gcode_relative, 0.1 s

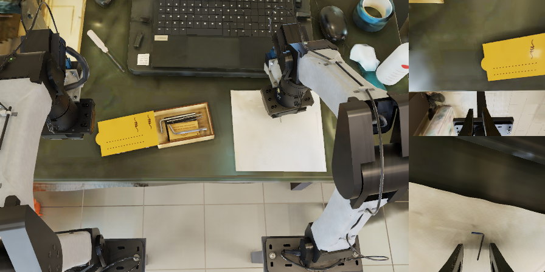R 325 -181 -3, -1 0 -100, 23 -97 0, 32. L 239 251 104, -1 0 -100, 1 -100 0, 12. Camera -7 23 823, 31 -3 -95, -2 -100 3

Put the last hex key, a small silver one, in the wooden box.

T1 G91 G1 X-0.1 Y0.0 Z-0.4 A0.0 B0.0 C0.0 S32.2
T2 G91 G1 X0.0 Y0.0 Z0.0 A0.0 B0.0 C0.0 S11.3
